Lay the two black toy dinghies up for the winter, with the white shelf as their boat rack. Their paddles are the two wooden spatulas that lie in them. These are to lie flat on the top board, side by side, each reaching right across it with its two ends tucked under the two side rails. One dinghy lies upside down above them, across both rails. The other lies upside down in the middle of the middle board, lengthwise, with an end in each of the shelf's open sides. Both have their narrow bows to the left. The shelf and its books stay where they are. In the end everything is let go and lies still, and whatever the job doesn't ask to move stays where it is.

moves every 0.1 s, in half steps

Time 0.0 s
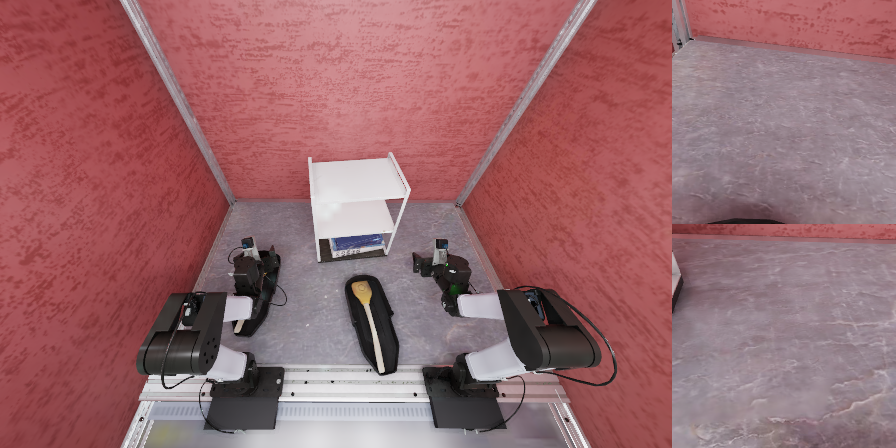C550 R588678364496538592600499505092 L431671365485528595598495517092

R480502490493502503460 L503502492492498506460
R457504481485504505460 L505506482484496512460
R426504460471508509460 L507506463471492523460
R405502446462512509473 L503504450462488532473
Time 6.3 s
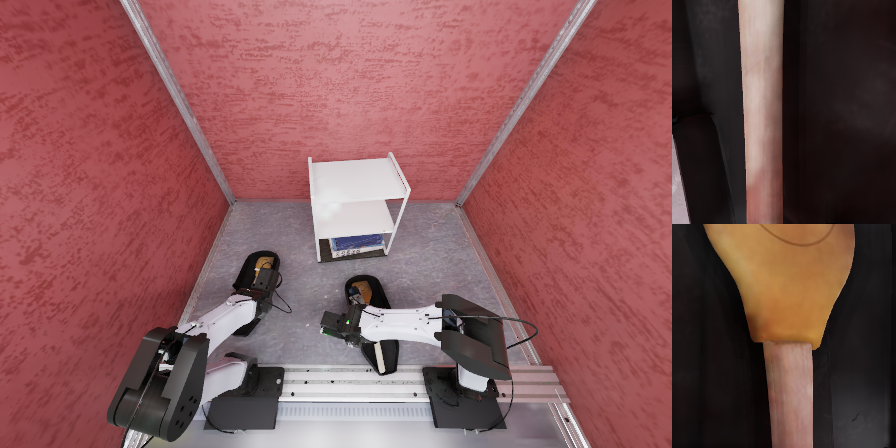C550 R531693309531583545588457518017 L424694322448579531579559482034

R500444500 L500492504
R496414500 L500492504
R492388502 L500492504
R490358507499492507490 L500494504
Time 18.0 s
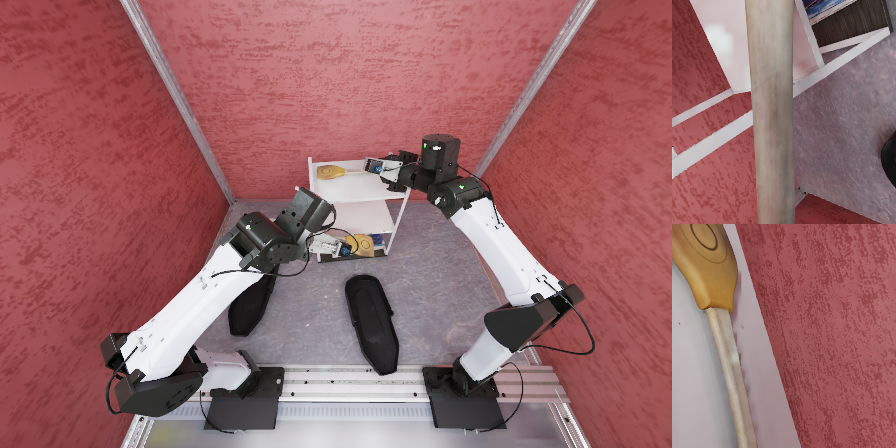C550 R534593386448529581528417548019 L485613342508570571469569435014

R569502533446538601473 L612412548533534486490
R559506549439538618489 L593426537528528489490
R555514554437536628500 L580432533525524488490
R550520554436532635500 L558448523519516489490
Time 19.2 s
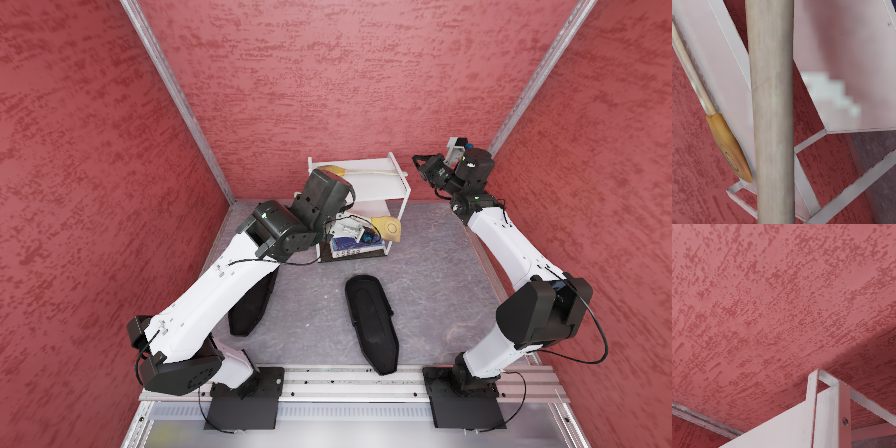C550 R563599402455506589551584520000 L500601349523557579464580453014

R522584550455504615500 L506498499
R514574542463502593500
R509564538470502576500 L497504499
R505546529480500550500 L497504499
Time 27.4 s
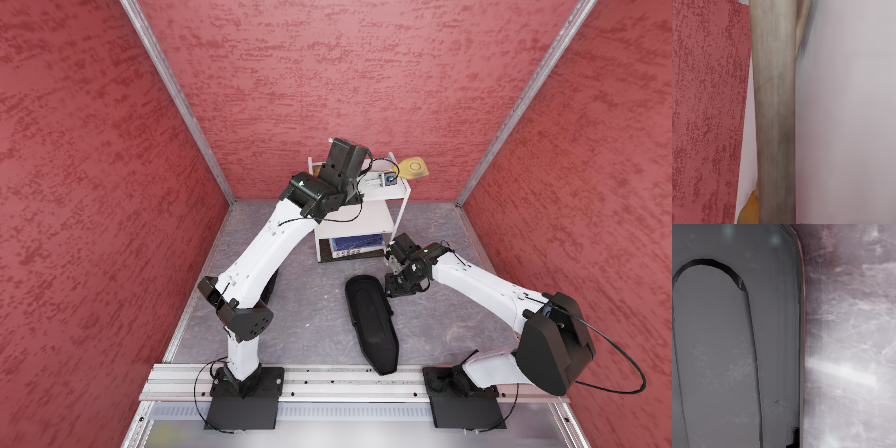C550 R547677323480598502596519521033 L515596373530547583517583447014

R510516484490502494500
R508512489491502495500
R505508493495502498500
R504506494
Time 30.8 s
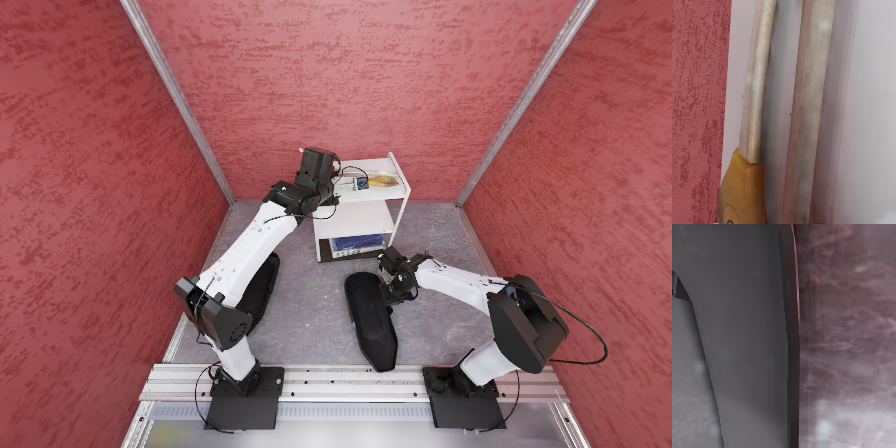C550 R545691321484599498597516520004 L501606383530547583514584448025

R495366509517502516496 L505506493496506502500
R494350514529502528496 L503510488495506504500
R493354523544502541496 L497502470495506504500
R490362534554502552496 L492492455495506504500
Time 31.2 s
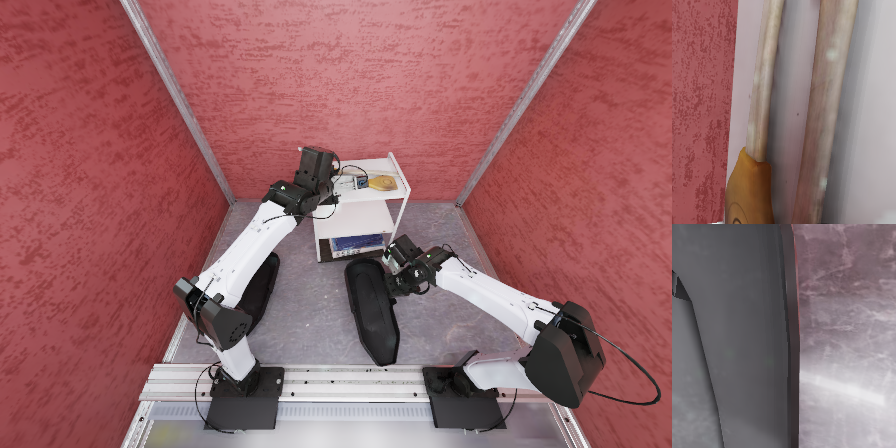C550 R544672324473595513595524521004 L501605382530546583515584448027

R487374542563500556496 L483482437495506504500
R485384543570496557496 L480478425495506504500
R482382542576492557496 L466480430488494479500
R482372546585490557496 L458484436480484454500
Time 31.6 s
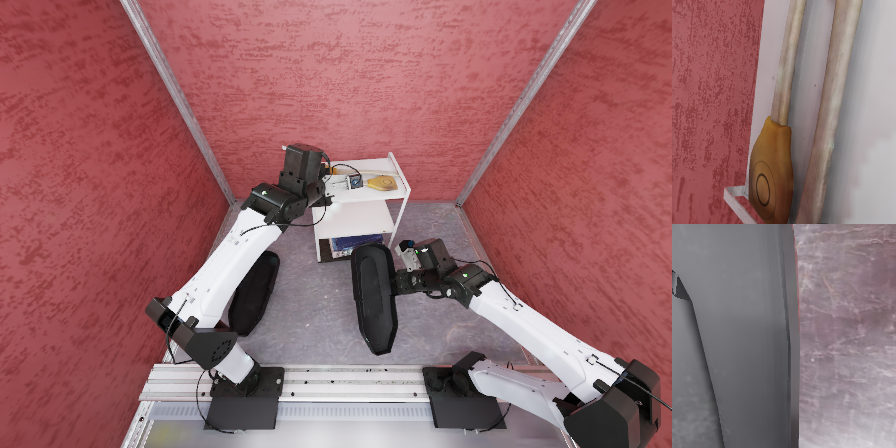C550 R545660327454579539588538528004 L496597373531543585521584450027

R486358544594490553496 L454498464470472419473
R489348541601490549496 L453504489464466393473
R493342532608490544496 L460510515463464376489
R500336527612492539496 L473508526466466363500
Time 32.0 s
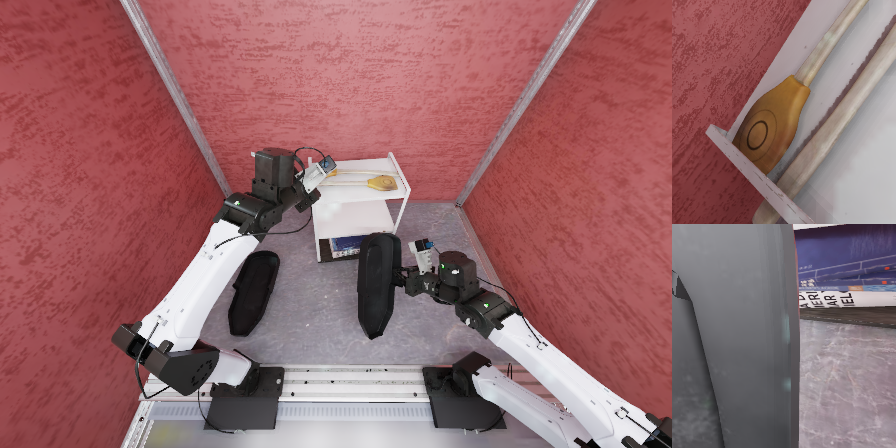C550 R546649331440549563580540544004 L485596372533539586566556449000

R507332519616496533496 L483502528467472358500
R512326512618500528496 L483494528469474353500
R515332504611504522496 L481488529468478351500
R519336498604508519496 L481490529470482350500
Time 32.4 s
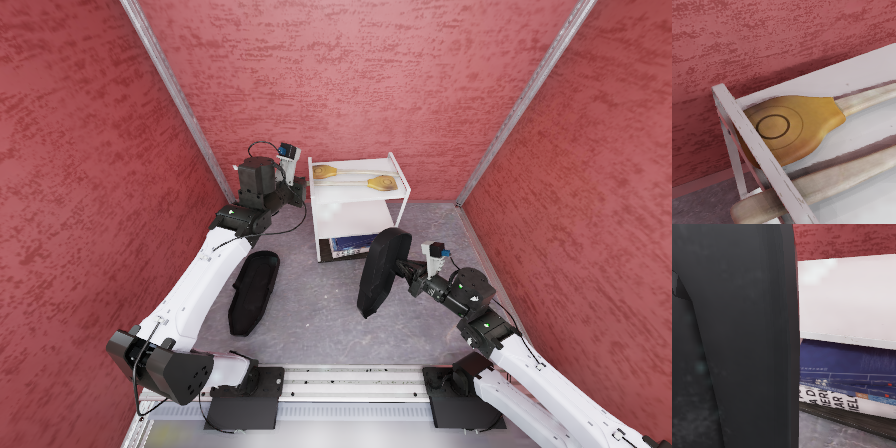C550 R546637333436514576576526559004 L478599377539528588592492462000

R523352493590512517496 L482500531468486349500
R524366491578514516496 L482508533466490350500
R523388487562512513496 L485516538465492353500
R520406486547510511496 L487522542464494355500
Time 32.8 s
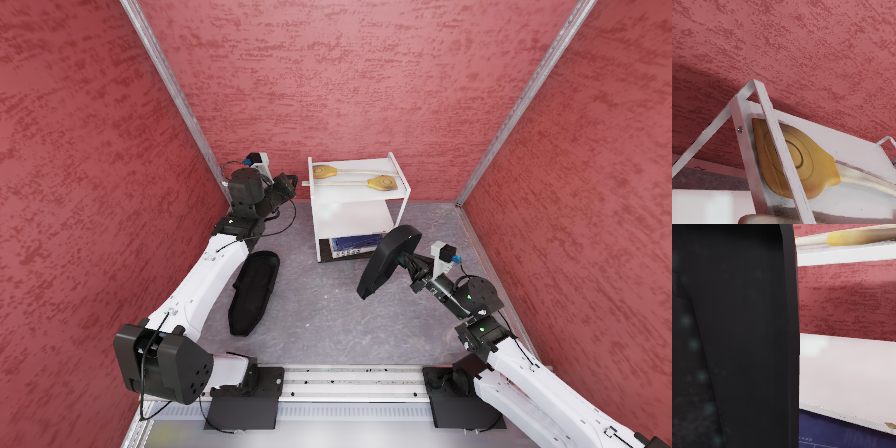C550 R548628334439494579578513561004 L471603383542513590566427480000

R515420486536506510496 L493532546466496370500
R514432487529504510496 L497546550466498383500
R512438488527504509496 L500546542472500405500
R512442488524504508496 L503538534478502422500
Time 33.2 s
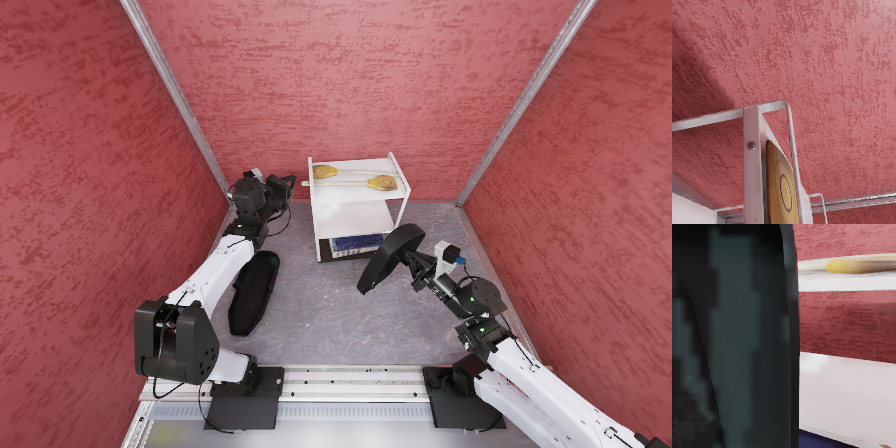C550 R549624334440488579579510561004 L469608390542503591518402496000

R512450488521504508496 L503524521487502449500
R508462489516502506496 L506516513492504470500
R505478496508502503496 L507516505496504487500
R503494501 L507522505495504494500
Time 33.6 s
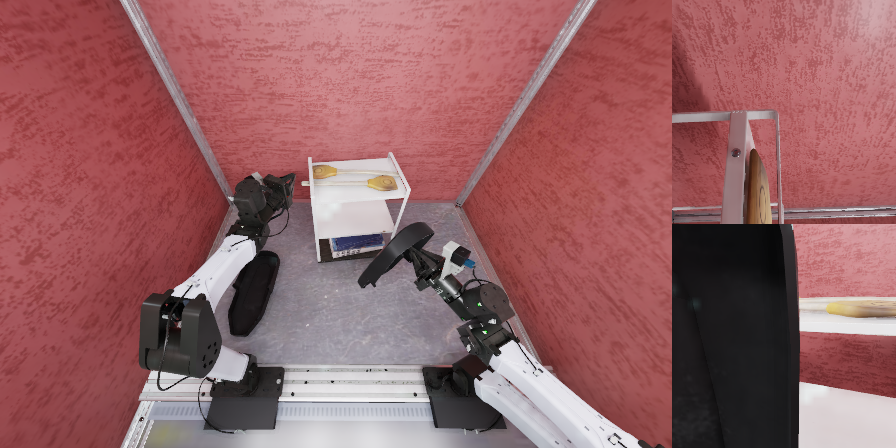C550 R550619332442479578579507561004 L469607391541498591501400497000

L507530505495504498500
L507532505494504501500
L507532505492504502500
L504522505495502503500
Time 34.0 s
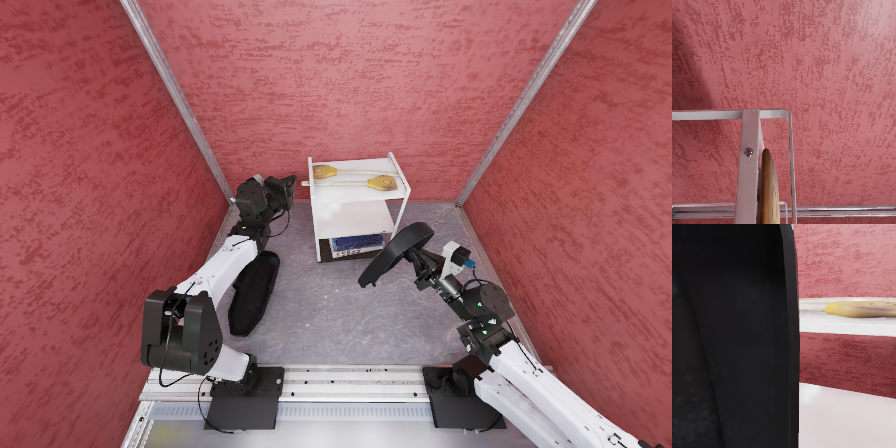C550 R550619332442479579579507561004 L469610392542499591500400499000

L503512501
L502508499
L502506499
hold
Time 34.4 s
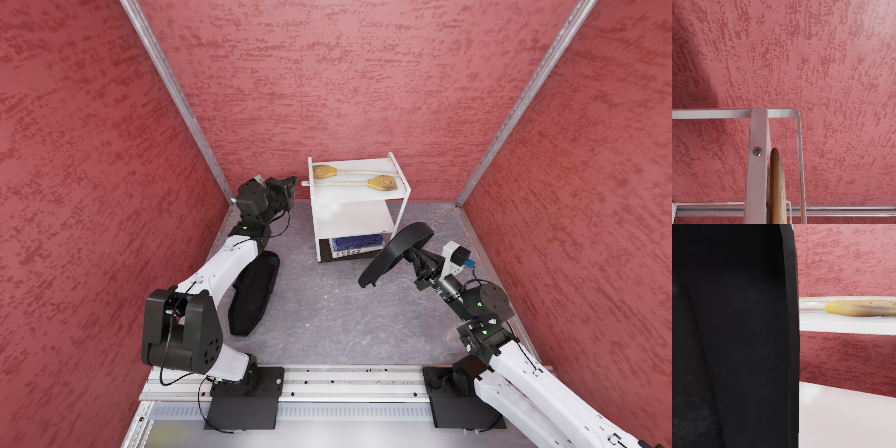C550 R550619332442480579579507561004 L470611392543500590500400500000

hold
hold
hold
R499496498
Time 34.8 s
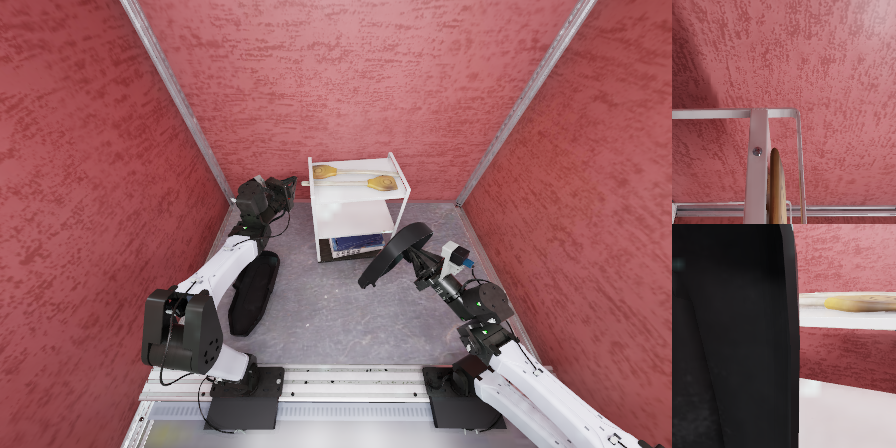C550 R550620332442481579579508560004 L470611392543500590500400500000

R500494500
R500494500
R500494500
R499494498
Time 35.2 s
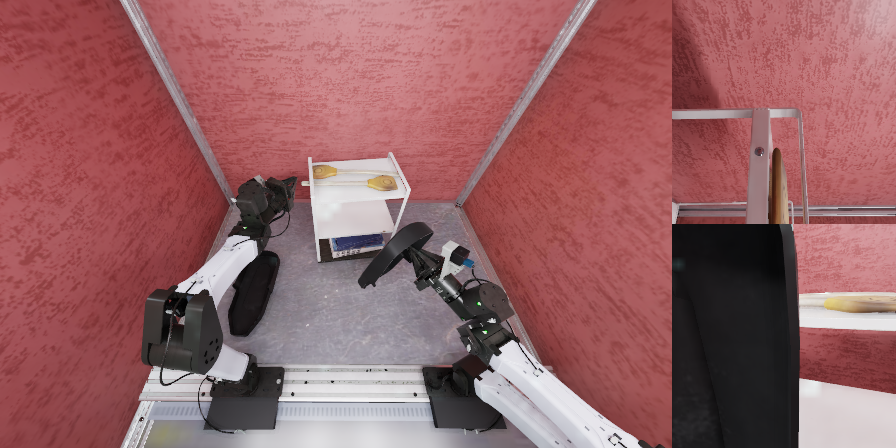C550 R550619332442481579579508560004 L470611392543500590500400500000

hold
hold
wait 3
L508498498
L517498498
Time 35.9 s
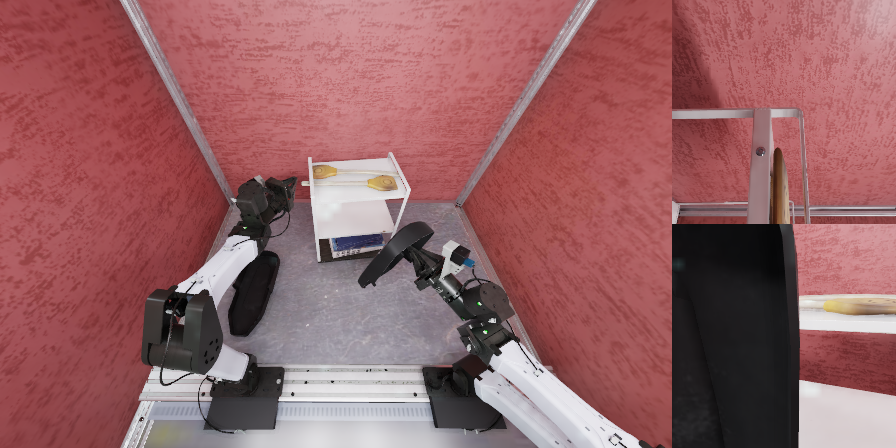C550 R550619332442480579579508560004 L470611392543500590501400500000

L528498498499496498500
L538498495499494498500
L538498495499492498500
L531496496501490497500
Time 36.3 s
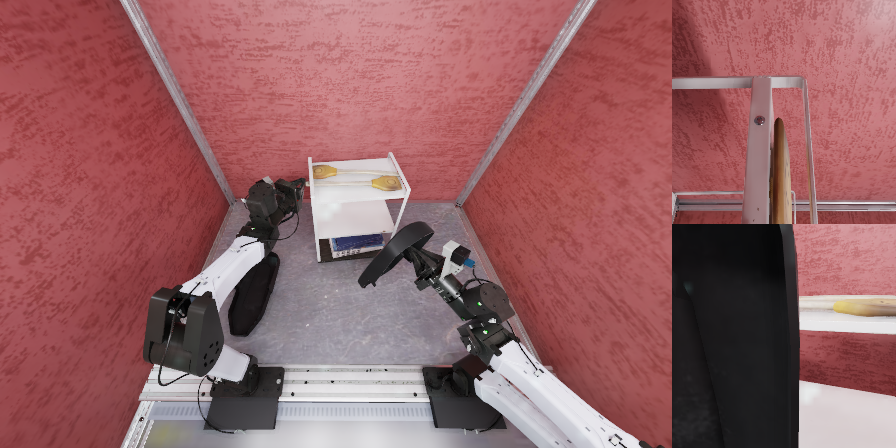C550 R550619332442480579579508560004 L477611390543501590501400500000

L523496498501490497500
L517496498501490497500
L507496501501492497500
L501496502502494499500
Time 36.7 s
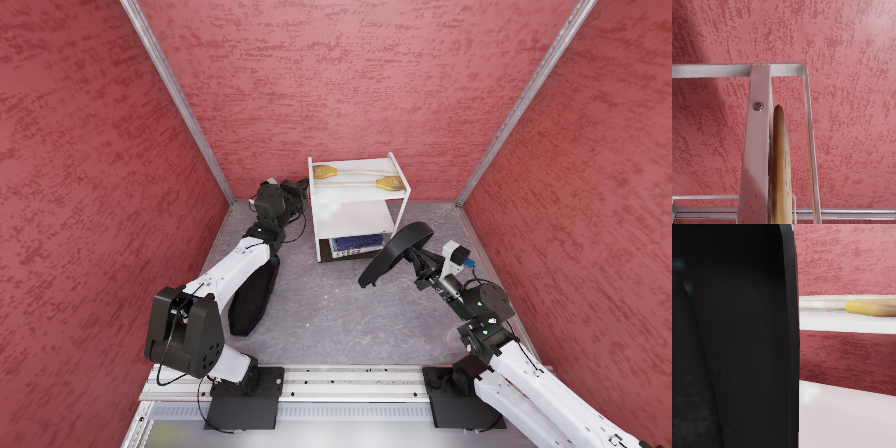C550 R550619332442480579579508560004 L480611390539501592501400500000

L500496500
L502496499
L503496501
L502496499
L502496499
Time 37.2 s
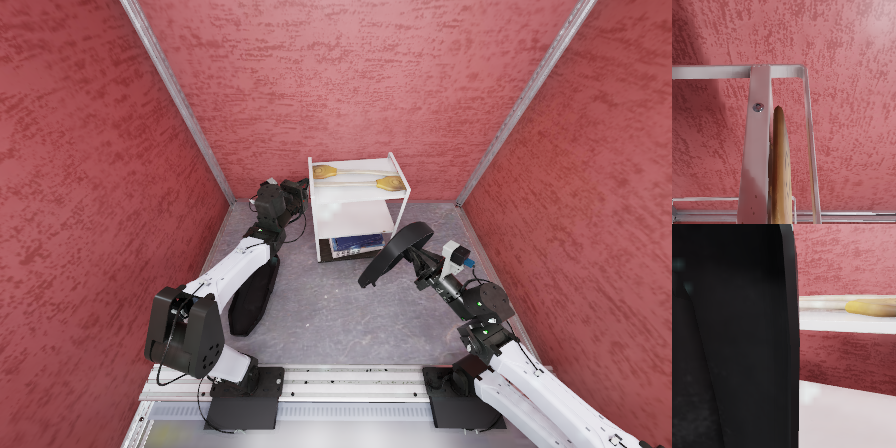C550 R550619332442480579579508560004 L480611390539501592501400500000

L504496498
L502496499
L502496499
L502496499
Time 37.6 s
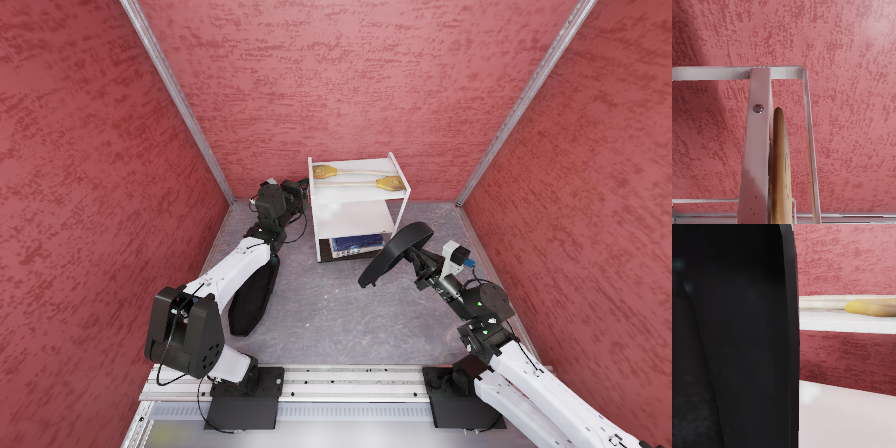C550 R550619332442480579579508560004 L480611390538501592501400500000

L502496499
hold
hold
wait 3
R499488494508498503496 L493500495
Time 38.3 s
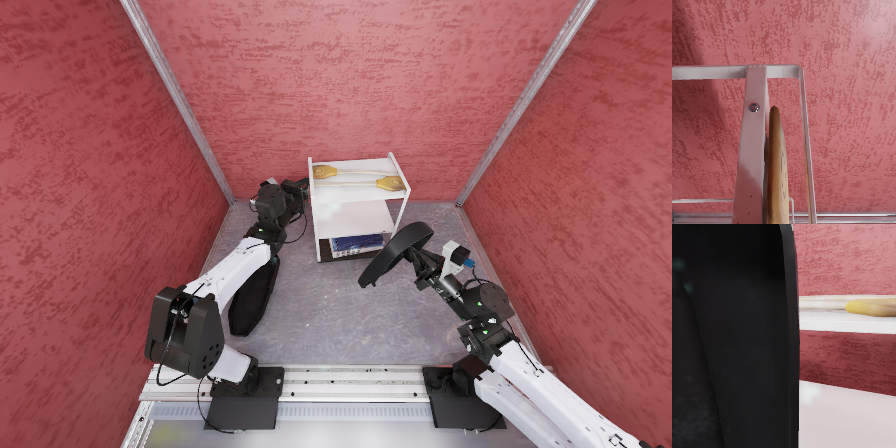C550 R550619332442480579579508560004 L480611390538500592500400500000

R496474487515498504496 L484500490
R495464480520498506496 L468500480
R495460476523496507496 L457498470
R500470482519498507496 L451486439506502508500
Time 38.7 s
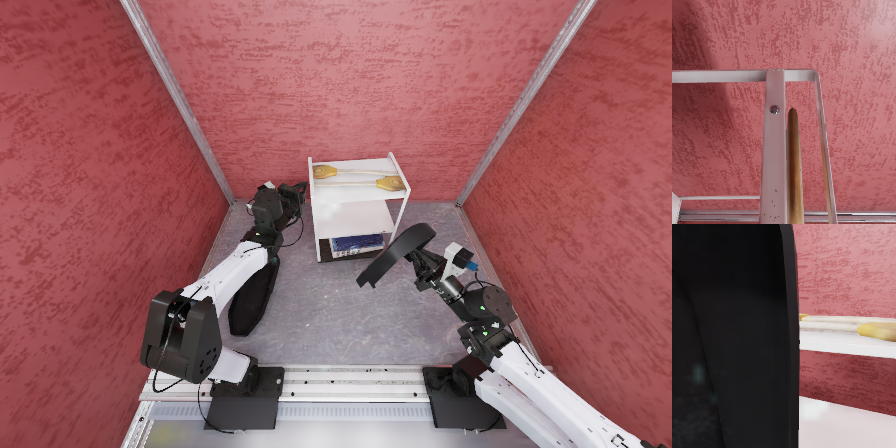C550 R549614330441473576578504562004 L476614388538501592501400501000

R502484490512500506496 L452470414512502516500
R502496495505500502496 L482468380526504536540
L508468363537504553540
R503506501 L531490356544504568540
